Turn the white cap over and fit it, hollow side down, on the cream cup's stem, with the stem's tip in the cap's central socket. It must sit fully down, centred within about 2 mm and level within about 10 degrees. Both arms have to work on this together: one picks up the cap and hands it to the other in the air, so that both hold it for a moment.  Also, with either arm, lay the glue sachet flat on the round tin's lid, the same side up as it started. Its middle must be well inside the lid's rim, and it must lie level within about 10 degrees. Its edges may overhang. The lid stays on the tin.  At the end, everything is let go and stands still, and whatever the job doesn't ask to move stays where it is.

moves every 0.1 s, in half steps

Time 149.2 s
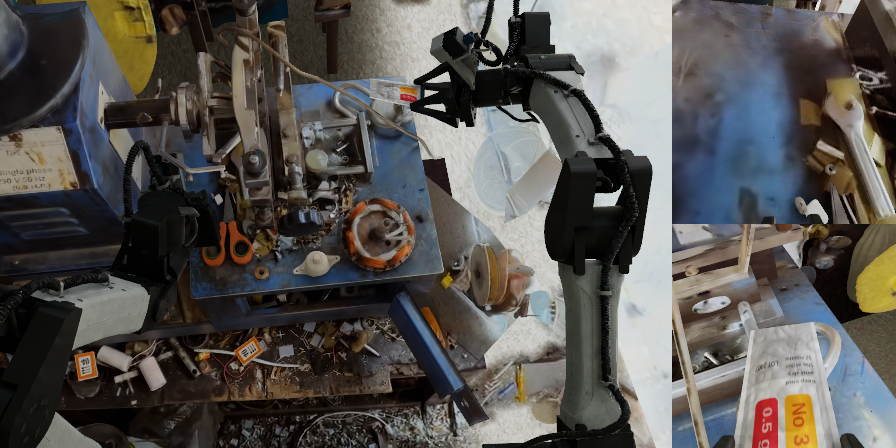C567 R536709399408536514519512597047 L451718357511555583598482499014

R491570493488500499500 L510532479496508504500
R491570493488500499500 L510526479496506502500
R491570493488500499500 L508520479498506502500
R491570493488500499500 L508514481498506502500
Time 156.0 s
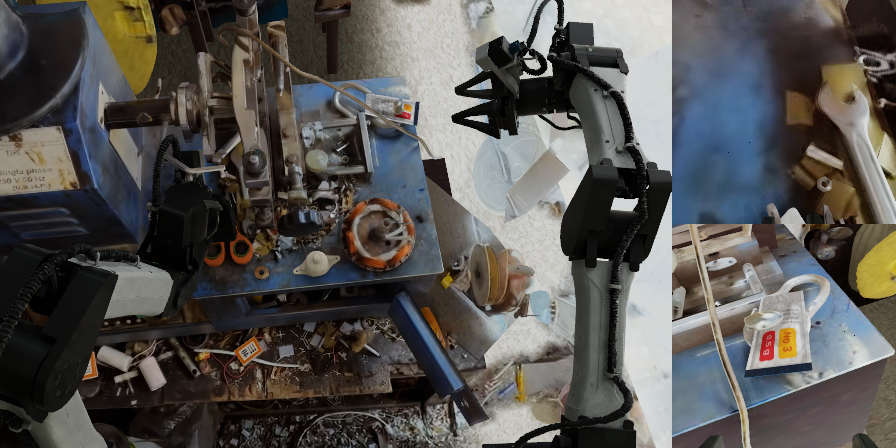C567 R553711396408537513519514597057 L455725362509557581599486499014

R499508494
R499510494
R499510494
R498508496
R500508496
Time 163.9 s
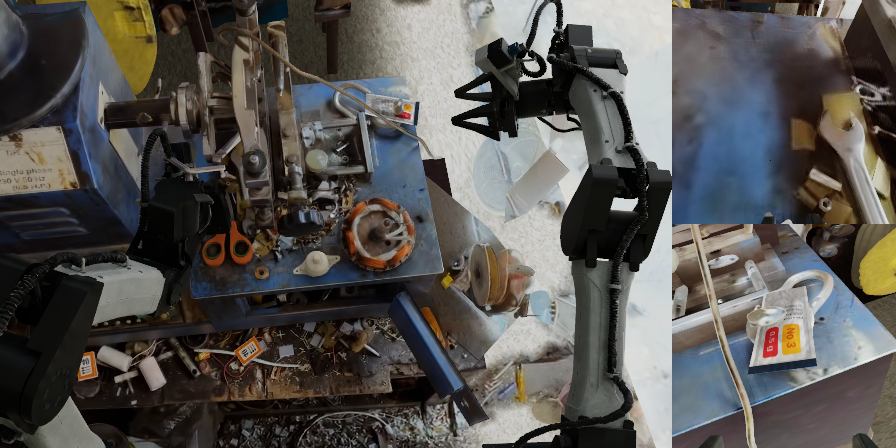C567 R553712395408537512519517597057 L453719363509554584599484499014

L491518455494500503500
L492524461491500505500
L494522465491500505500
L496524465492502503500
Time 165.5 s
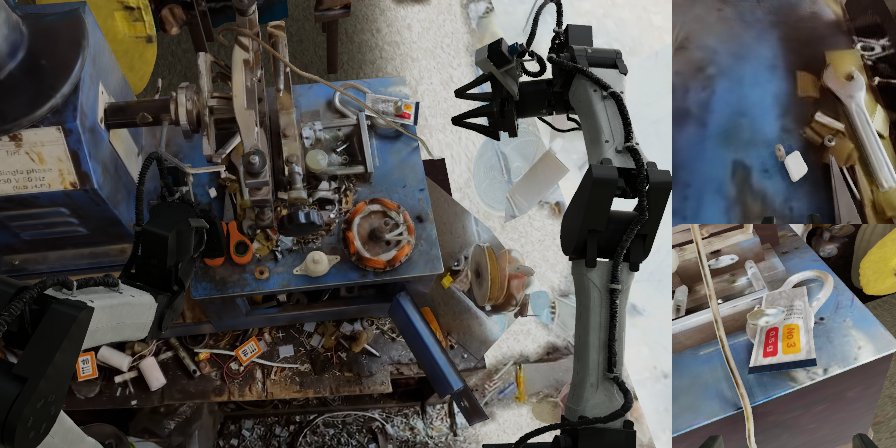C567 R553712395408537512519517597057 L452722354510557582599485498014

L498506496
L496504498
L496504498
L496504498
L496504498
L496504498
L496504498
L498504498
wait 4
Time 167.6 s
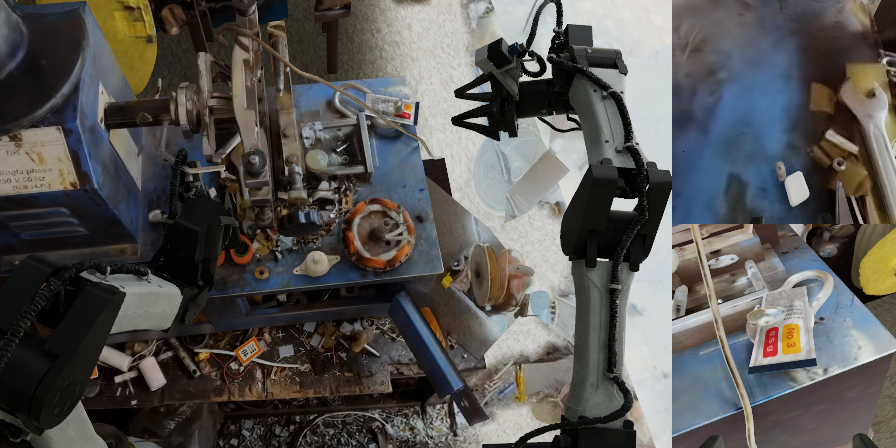C567 R553712395408537512519517597057 L453724358495555583599490512024

L508504535506498497500
L506504535506498497500
L504504533506498497500
L505502527504498496500
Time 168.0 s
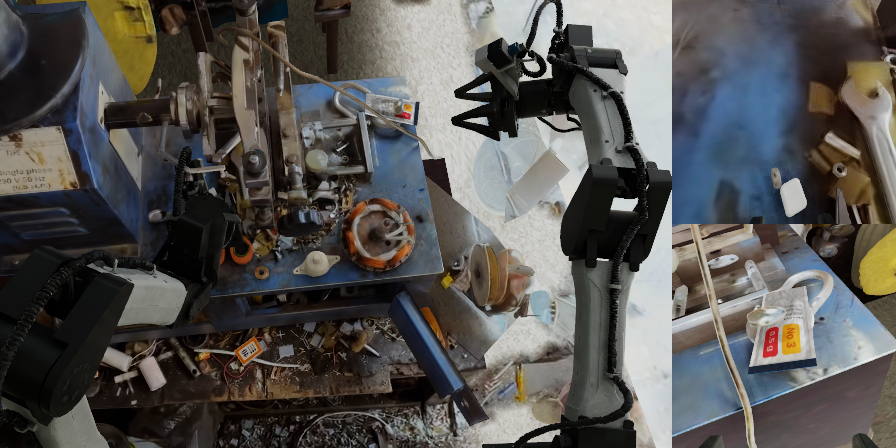C567 R553712395408537512519517597057 L454725359495555583599490512024

L503500525504498496500
L504500523504498496495
L502502522504498498495
L502502522504498498493
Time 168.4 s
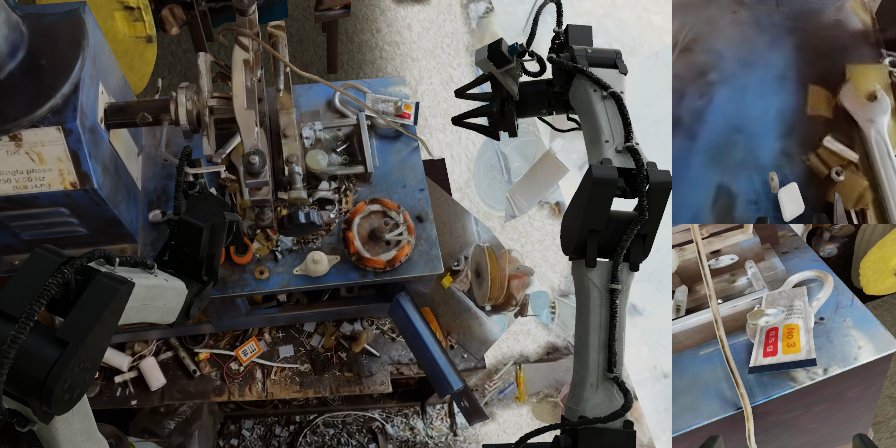C567 R553712395408537512519517597057 L454725360495555583599490512019

L502500522504498496493
L500498518504498496493
L500498514504498498494
L501498512502498498495
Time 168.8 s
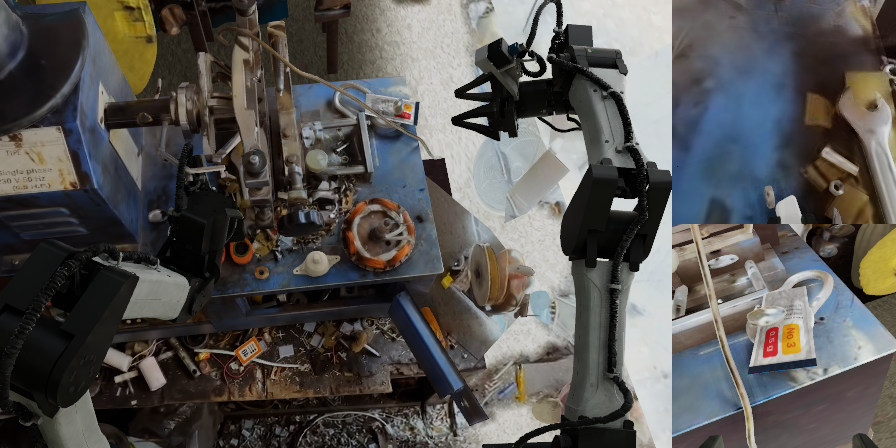C567 R553712395408537512519517597057 L454726362495554584599489513009

L501498506
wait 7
L498496498
L496494496500498502500
L499492492
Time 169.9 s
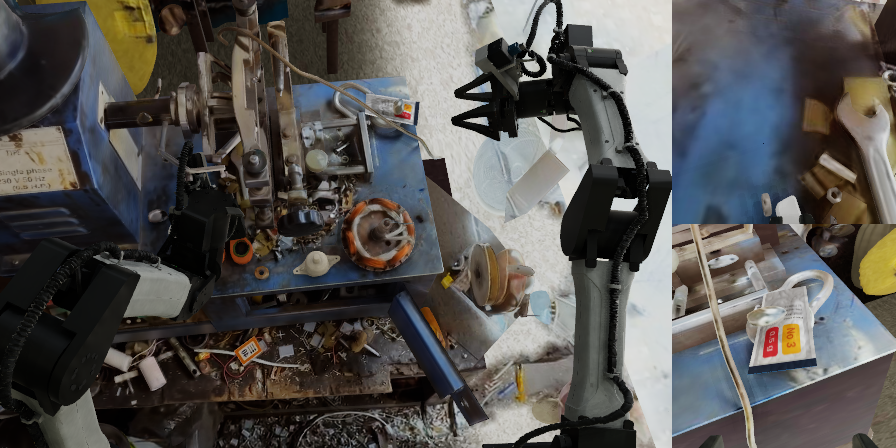C567 R553712395408537512519517597057 L454725362495554584598489513008

L504492486
L510492483502500500500
L514492479502502498500
L512498479
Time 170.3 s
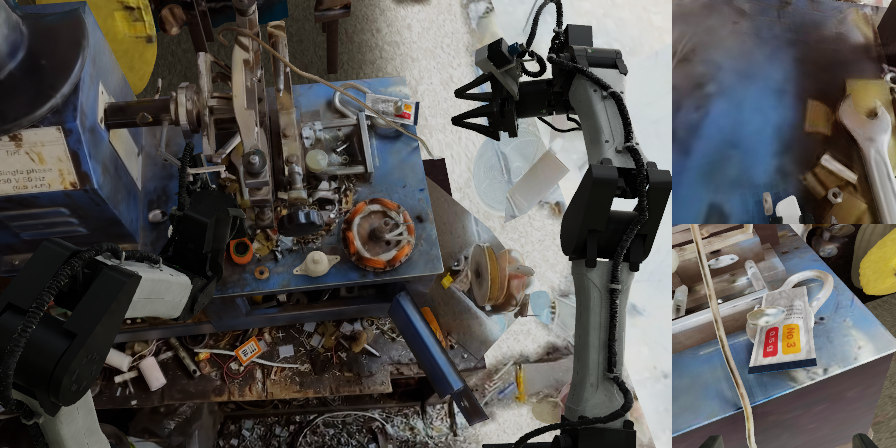C567 R553712395408537512519517597057 L455725362494553584598489515008

L508502479498502500500
L504502480498502500514
L502502482498502502514
L504502482498502502509
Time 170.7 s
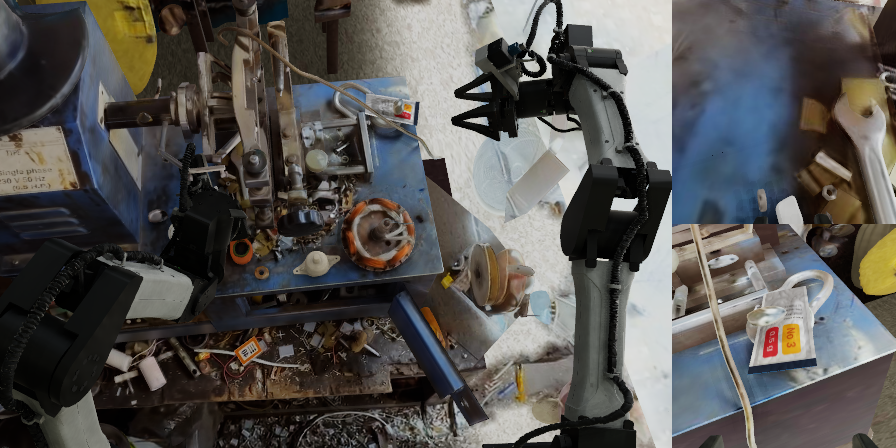C567 R553712395408537512519517597057 L455725362494553585598488515021

L504502482
L504502482
L504502482
L502494484
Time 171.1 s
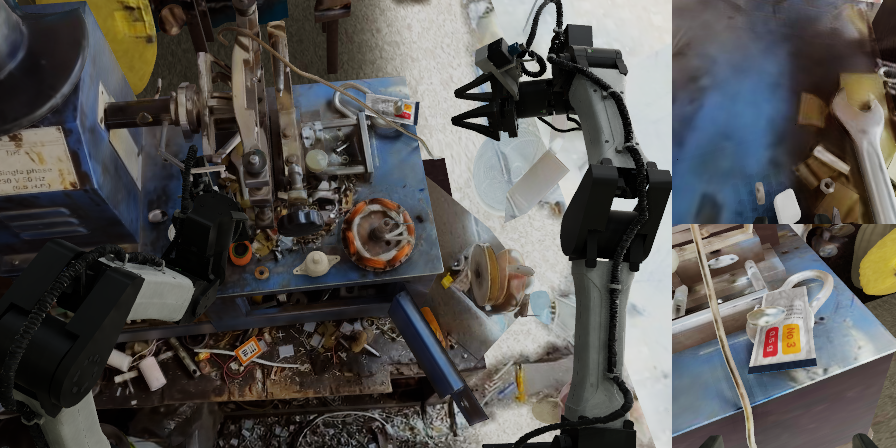C567 R553712395408537512519517597057 L456725361494553584598489514021

L499484488
L511476491498518496500
L525472493499532490500
L521476490501546490500
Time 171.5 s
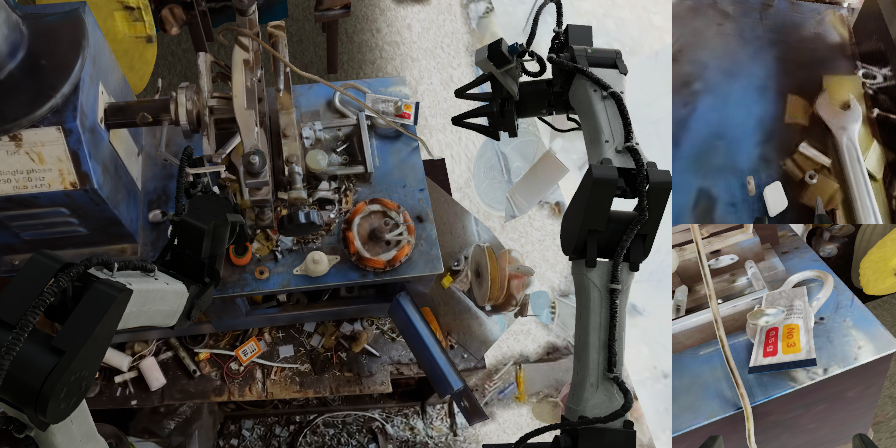C567 R553712395408537512519517597057 L457722359501553585599486508021

L511480493503554490500
L498486498504544496495
L500484502506534501495
L506482505506528503500
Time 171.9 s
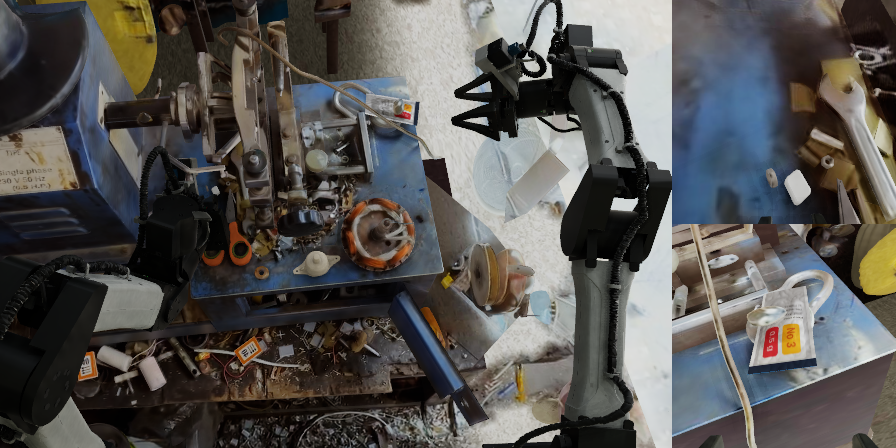C567 R553712395408537512519517597057 L453723358512555582599485495017

L504484504506522503500
L496484504506516503500
L494488501506514503500
L492488501506512503500
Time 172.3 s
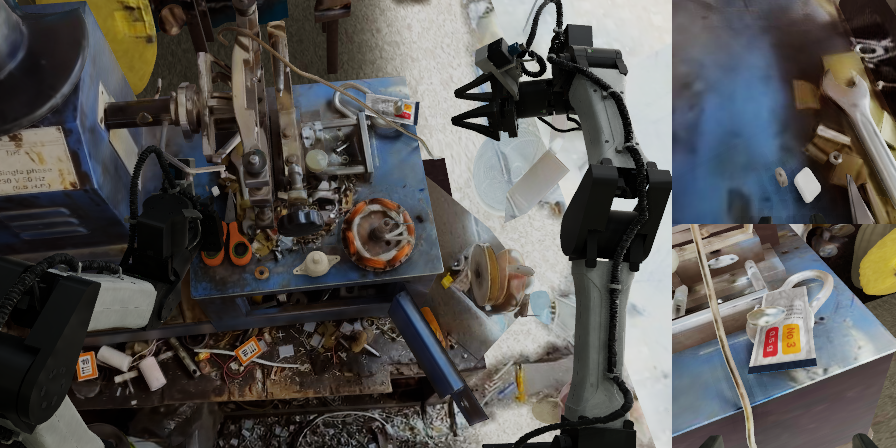C567 R553712395408537512519517597057 L452724358514556582599487491017

L494486503506512503500
L497484506506510501500
L504482504506510499500
L508482505506510499500
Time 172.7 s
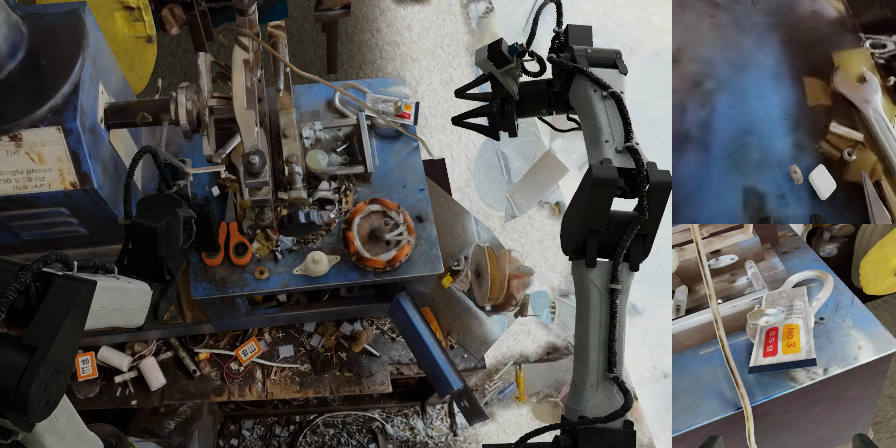C567 R553712395408537512519517597057 L450724358514556581599489491017

L508482505506510499500
L508482505506510499500
L508482505506508497500
L506484505506508497500
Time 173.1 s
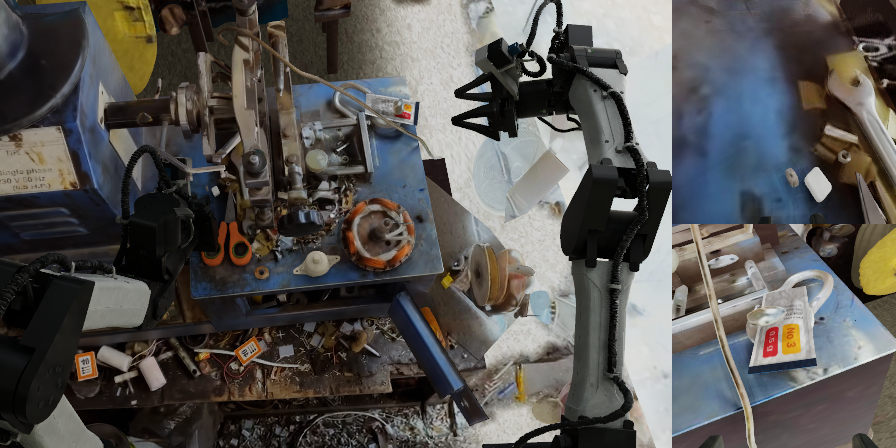C567 R553712395408537512519517597057 L450723359516555582599488488017

L506488503504506498500
L504494500
hold
hold
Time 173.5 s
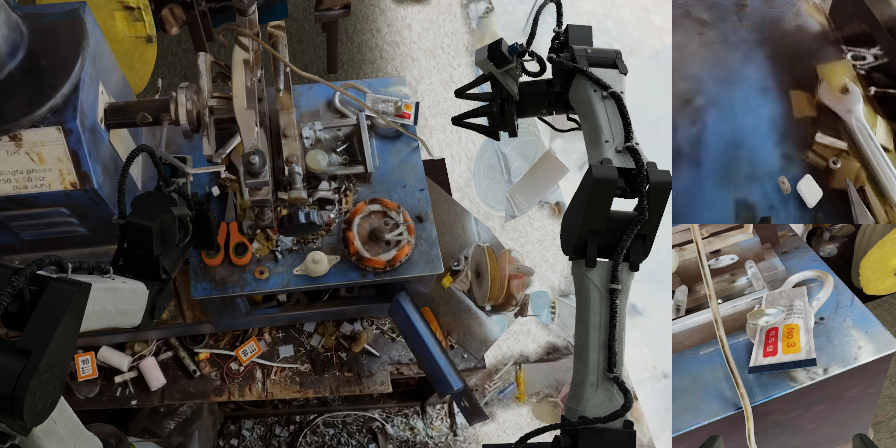C567 R553712395408537512519517597057 L451722359519554582598488486017

hold
hold
L508500505502482500505
L515500510502464500505
L516502516502452502500
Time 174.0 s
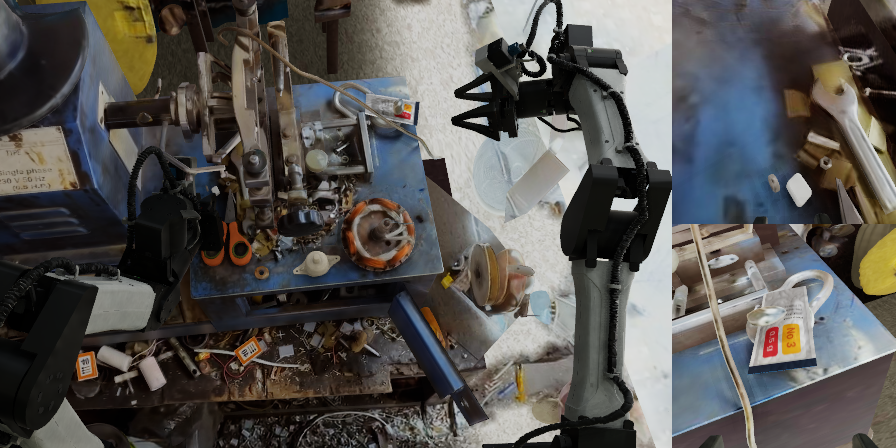C567 R553712395408537512519517597057 L454721358515553583599488490021

L507504527500442502500
L488512535498450502500
L481526530494460501500
L476536519494472501500
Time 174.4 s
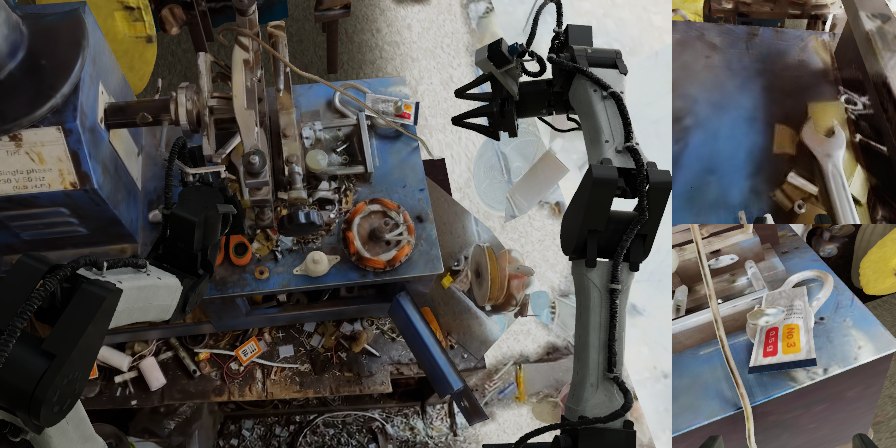C567 R553712395408537512519517597057 L457719363502550587599486505021

L484534516496482502500
L487532513496486502500
L490526515498488502500
L490522515500488502500
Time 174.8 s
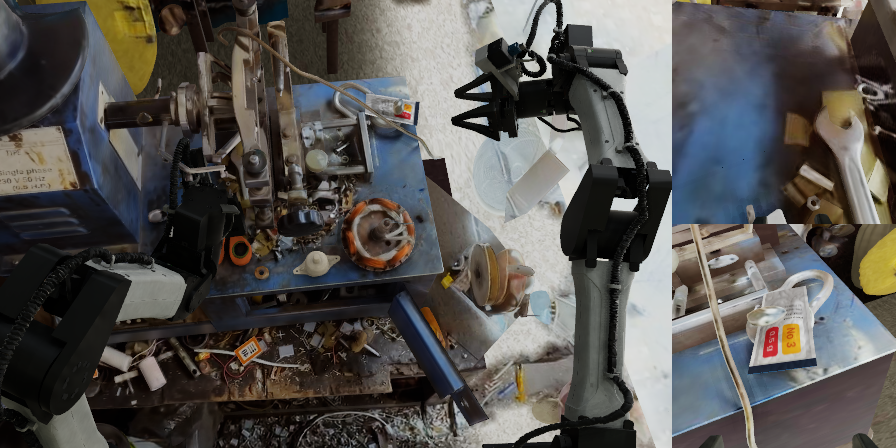C567 R553712395408537512519517597057 L456722363500552586599487508021

L492524515500488502500
L491526511498490502500
L491526509498490502500
L491522509498490502500
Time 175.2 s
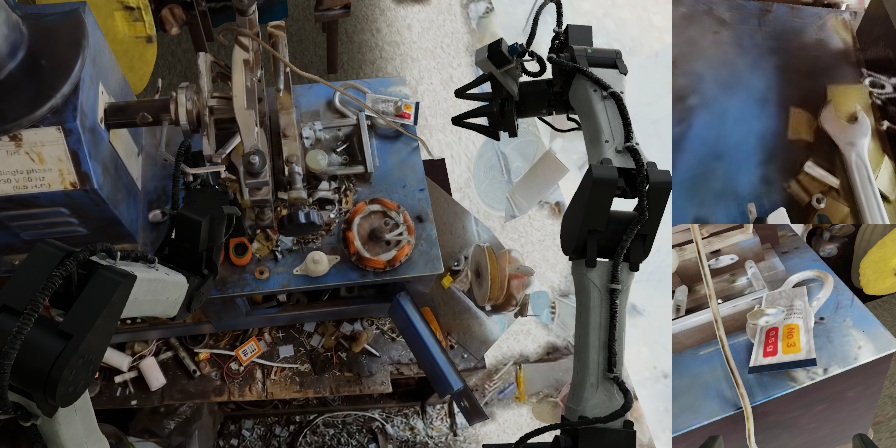C567 R553712395408537512519517597057 L456724363499552585599488508021

L491518511498490502500
L491518511498490502500
L491518511498490502500
L491518511498490502500
L491516509498490502500
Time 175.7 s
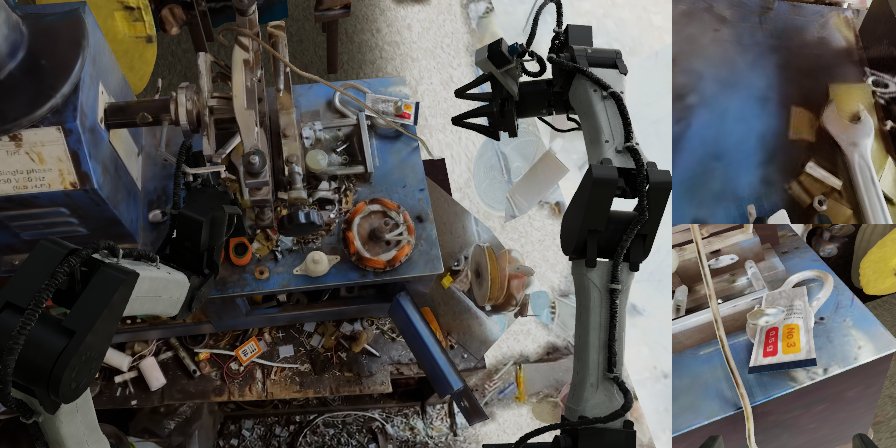C567 R553712395408537512519517597057 L456725364498553585599488510021

L491512507498490502500
L493506505500494502500
L496506502
L498508498
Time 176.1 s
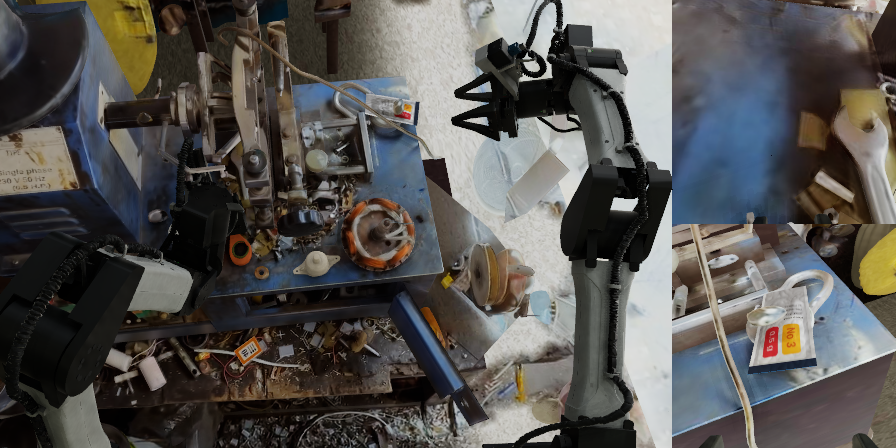C567 R553712395408537512519517597057 L455725365495552585598488513021

L500506496
L500506496
L500506496
L500506496
L500504496
L500504496
L500504498
L500504496
L500504496
L500504498
L500504498
L500504498
L500504498
L500504498
L500504498
L500504498498500500495
L500504498498500500495
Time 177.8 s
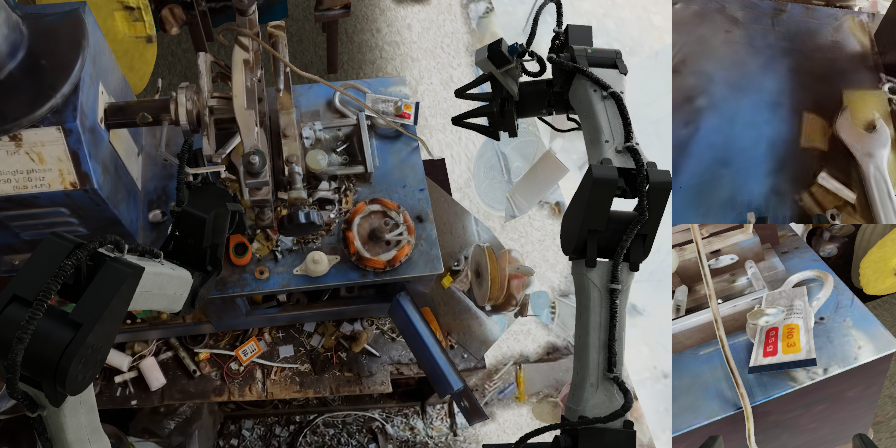C567 R553712395408537512519517597057 L455725365495552585598488513018

L500504498498500500493
L502504498498500500493
L502504498498500500494
L502502498498502500495
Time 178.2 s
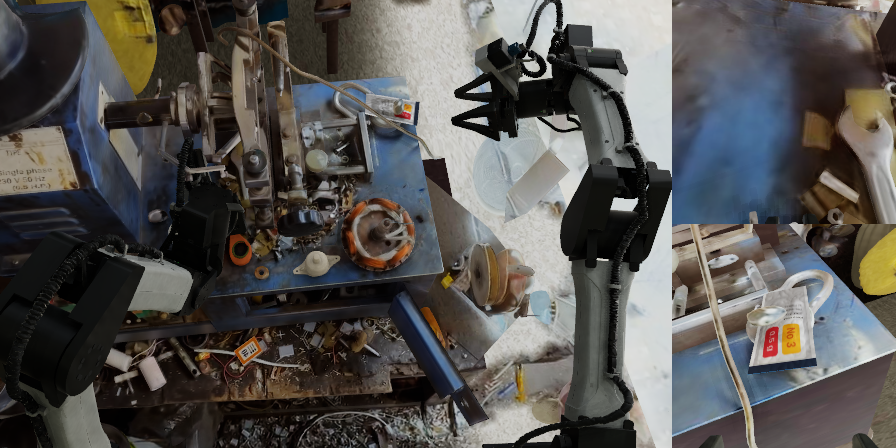C567 R553712395408537512519517597057 L454726365494552585598489514011

L502502498498500500495
L502502498498500500495
L502502498498502500495
L500502500498500500506
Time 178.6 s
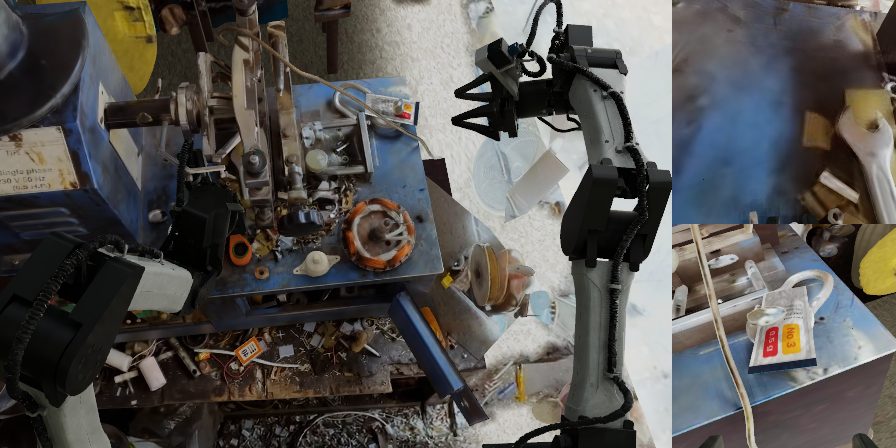C567 R553712395408537512519517597057 L454726365494552585598489514011

hold
hold
hold
hold
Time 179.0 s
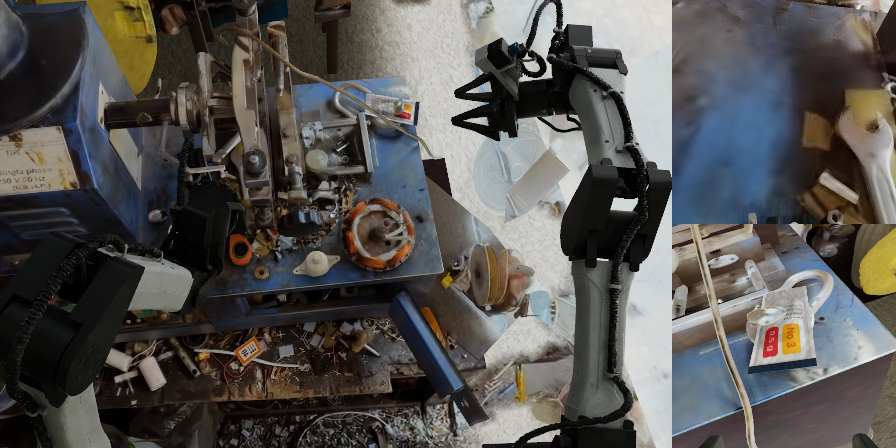C567 R553712395408537512519517597057 L454726365494553585598489514011

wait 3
L498490498
L498480498
L498480498
L500480498
L499488494
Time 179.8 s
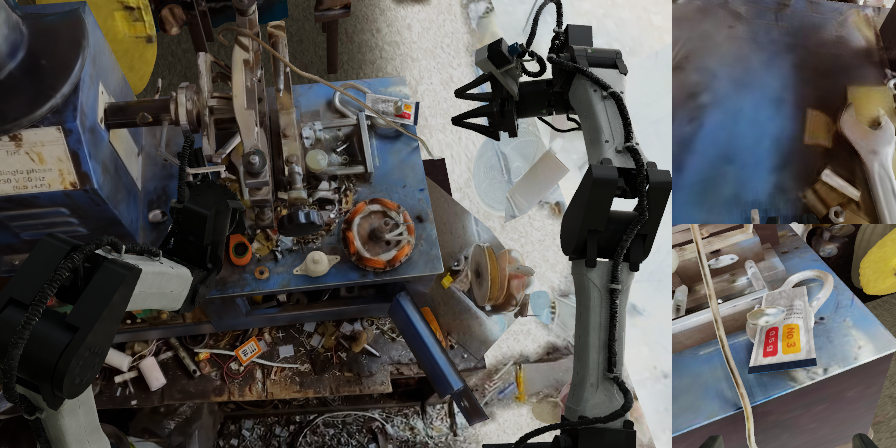C567 R553712395408537512519517597057 L454726365494554584598490514011

L499494490498500500500
L500492486
L502490480
L504490480
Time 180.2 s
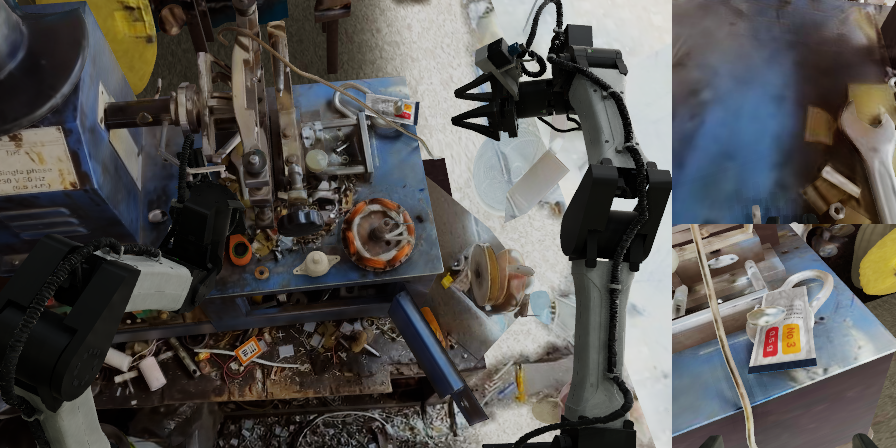C567 R553712395408537512519517597057 L454726364494555583598489515011

L504492478498502500500
L502494480
L500496482
L500496484500500500514
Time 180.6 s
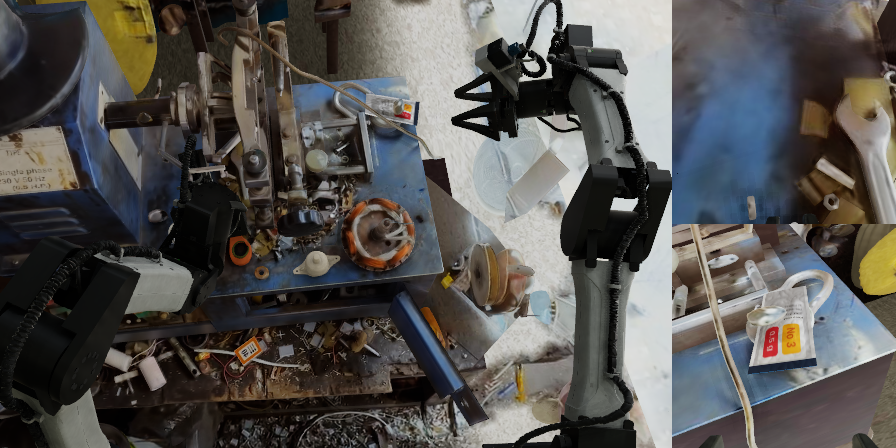C567 R553712395408537512519517597057 L455726363494556583598489514013

L500496484500502500508
L498496486
L494498485
L493496487
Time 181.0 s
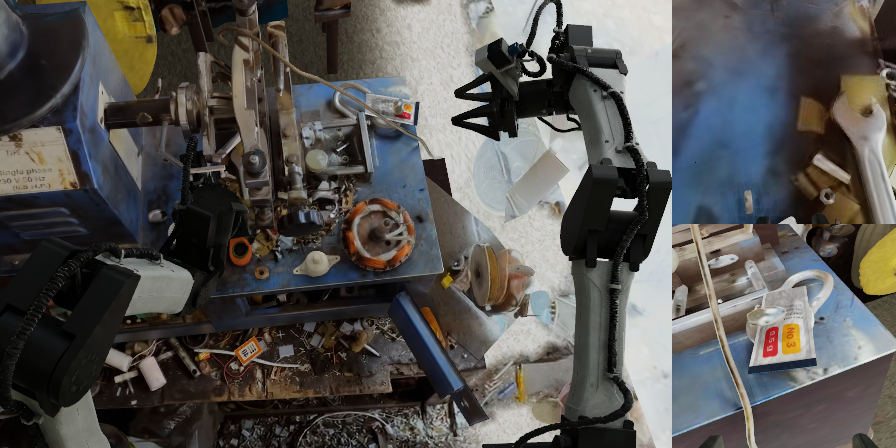C567 R553712395408537512519517597057 L456726363494556583598489514019

L495496489
L497496494
L500488498
L500478500504500500500
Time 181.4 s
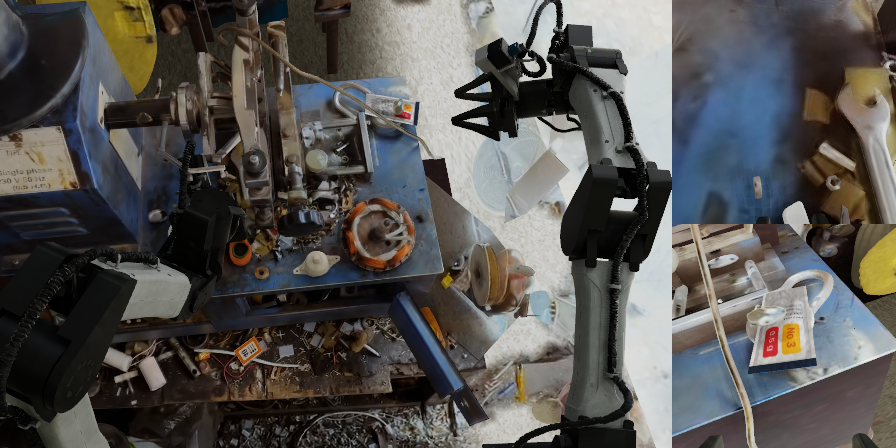C567 R553712395408537512519517597057 L455726361494556582598489514019

L513464506511512493500
L527448509517524488500
L525446509520536486500
L519446512524544487500
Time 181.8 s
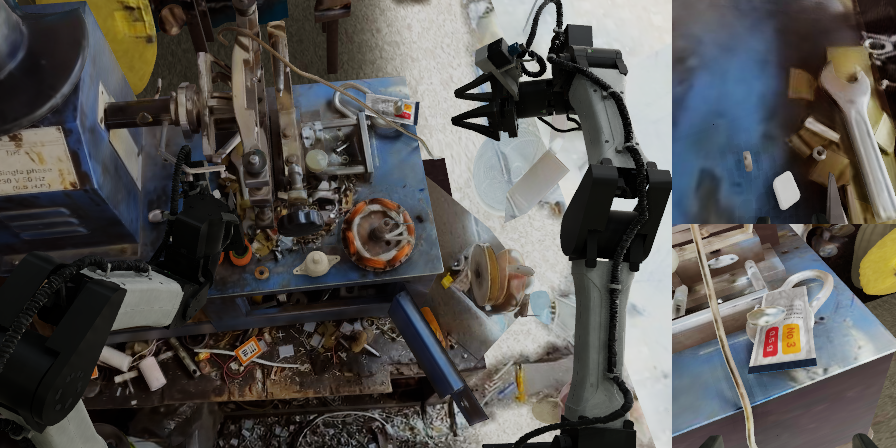C567 R553712395408537512519517597057 L456726357504558581599487505019

L502450516523534491500
L496456520523524496500
L496458522520514500500
L492462521520510502500
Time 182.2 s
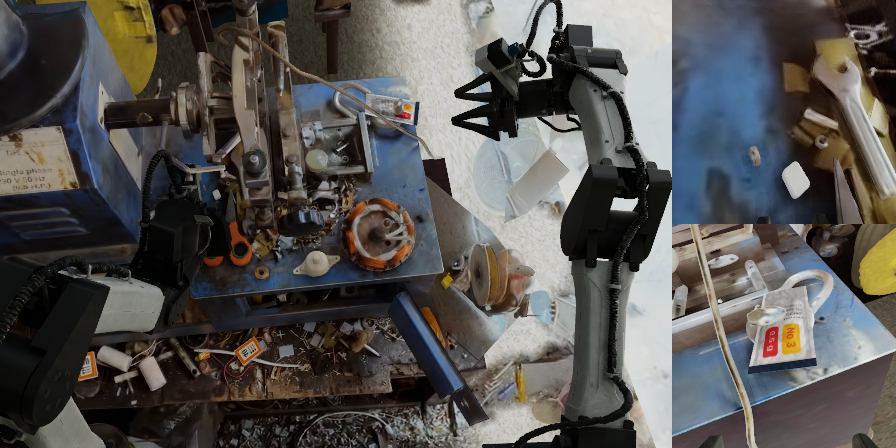C567 R553712395408537512519517597057 L454725356514557581599485494019

L488464521518506504500
L484466520518504504500
L484468520516502504500
L482472518516500504500
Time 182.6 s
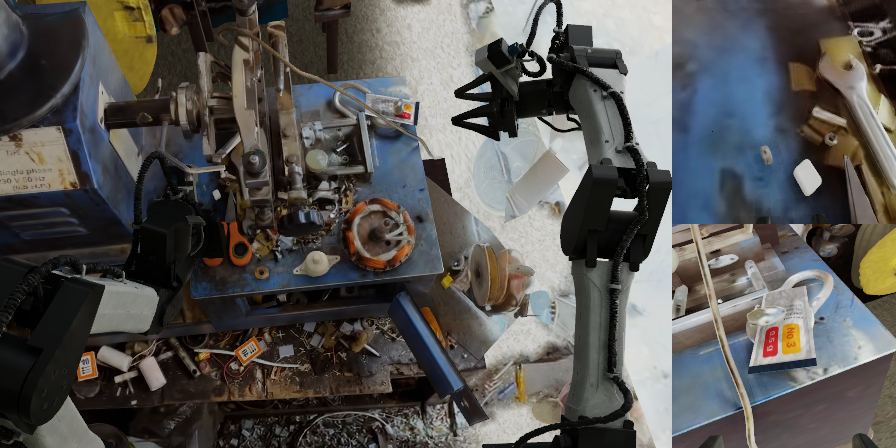C567 R553712395408537512519517597057 L453725356515557581599486492019

L484472518514500504500
L488472519514500502500
L490472519514500502500
L494472519514500502500
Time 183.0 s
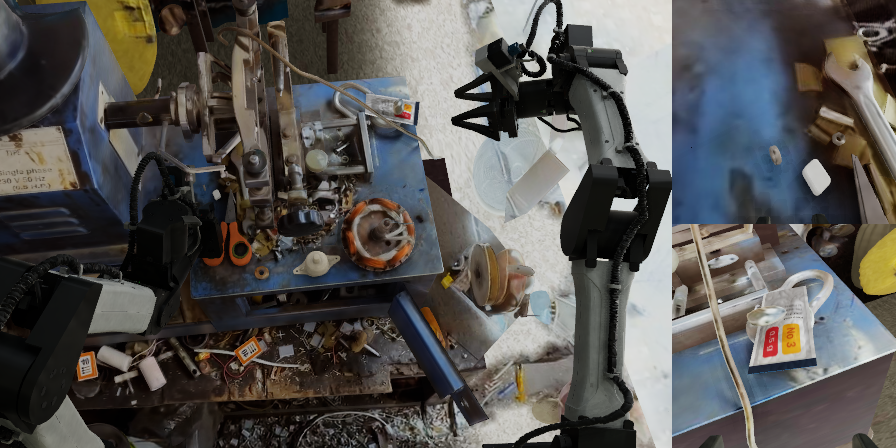C567 R553712395408537512519517597057 L452726356514557581599487491019

L494472519514500502500
L494472519514498500500
L496472518512498499500
L500472518512500499500
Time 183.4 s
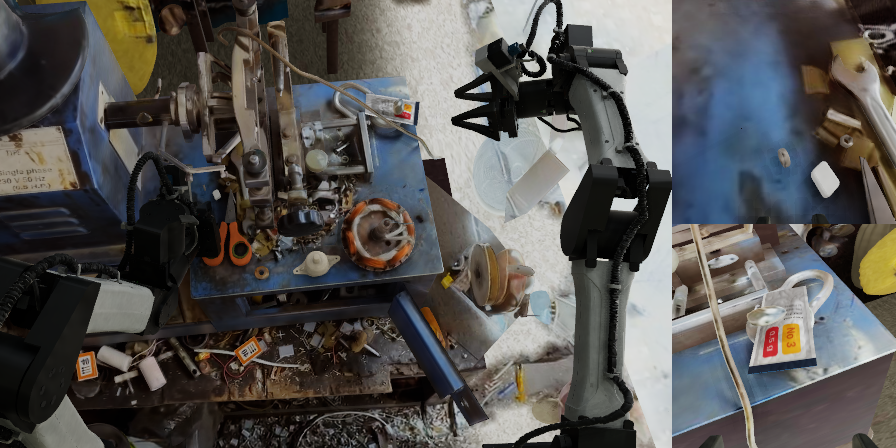C567 R553712395408537512519517597057 L450725357514556581599488491019

L502474516512500499500
L502476514510500499500
L503480510508500499500
L501486508
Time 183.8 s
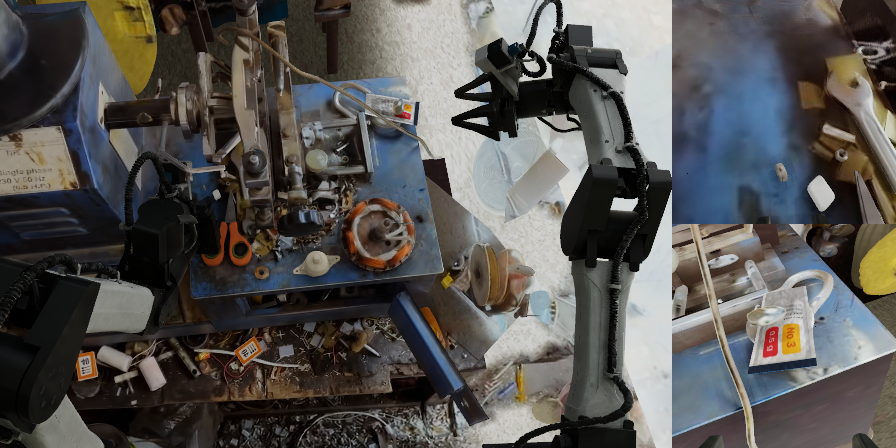C567 R553712395408537512519517597057 L451723358514553583599488491019

L501490506
L502494504
L502496502
L502496502
hold
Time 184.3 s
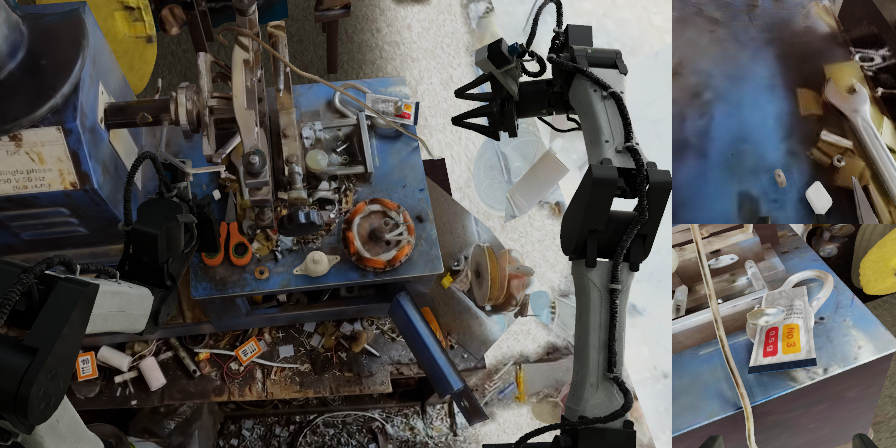C567 R553712395408537512519517597057 L451722358514552584599488490019

hold
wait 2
L499502512502502502495
L494502521504504504495
L494504532504504504500
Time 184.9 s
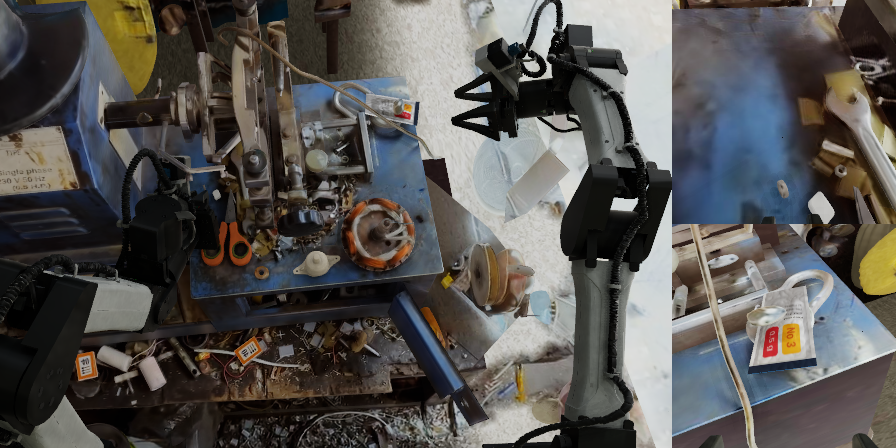C567 R553712395408537512519517597057 L450720360514550585599490490014

L498512534
L505526529496504504500
L507536523494504503500
L505536513492502501500
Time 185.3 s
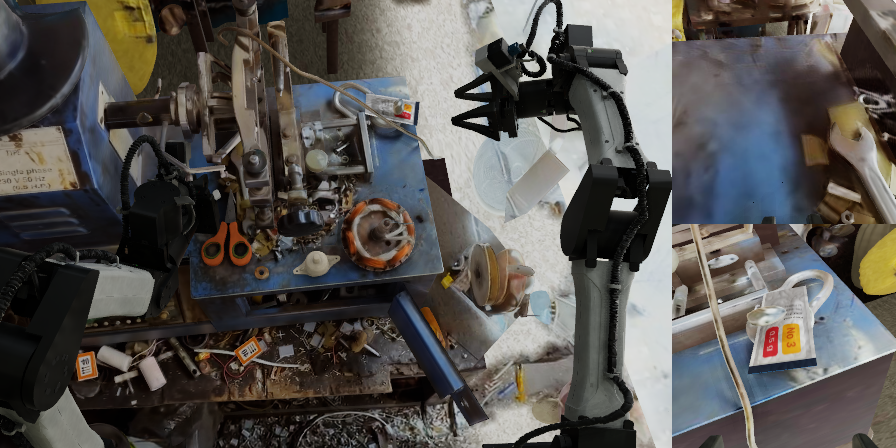C567 R553712395408537512519517597057 L450719366514548587599491490014

L503536508492502501500
L503534508494502501500
L503534508494502501500
L501538506494502501500
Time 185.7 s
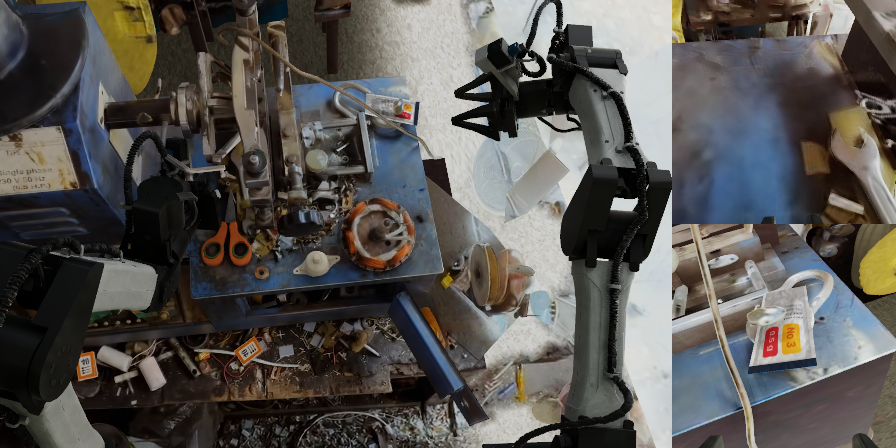C567 R553712395408537512519517597057 L451720367514548587599491489014

L502538504494502501500
L500540502494502501500
L500540500492502501500
L500536500492502501500
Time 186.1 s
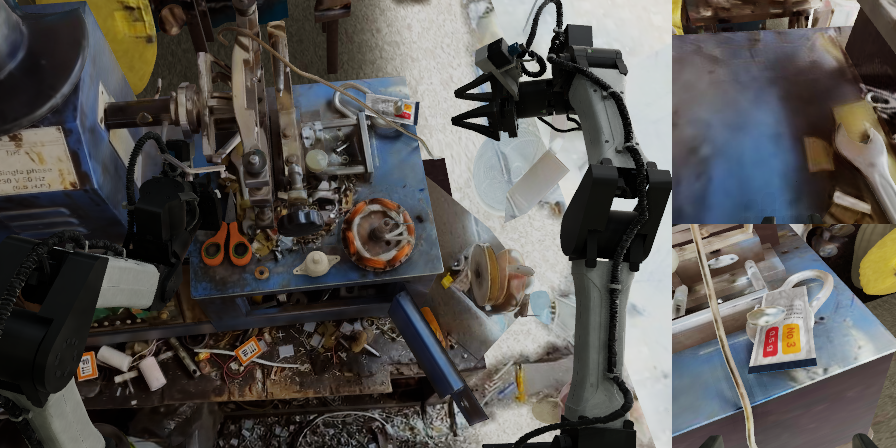C567 R553712395408537512519517597057 L451722368513549586599491490014

L500532500494502501500
L500530498494502501500
L500532496494502501500
L500532496492502501500
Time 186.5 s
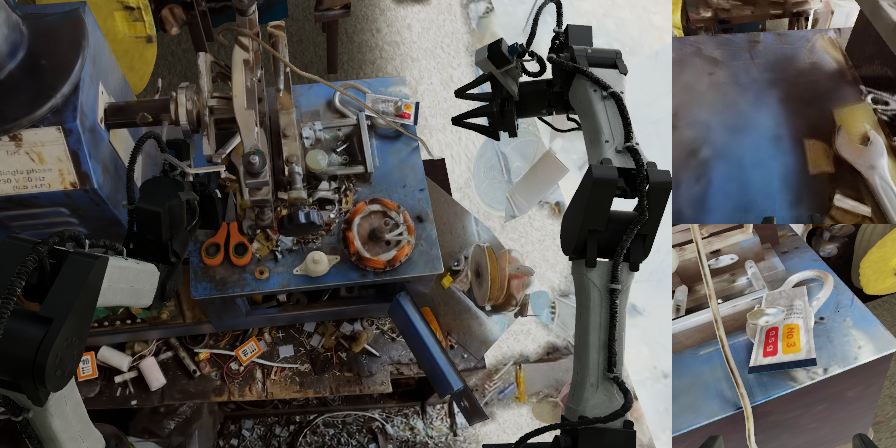C567 R553712395408537512519517597057 L451722368513549586599491489014

L500532496492502499500
L500528498494502499500
L500516498
L502504500
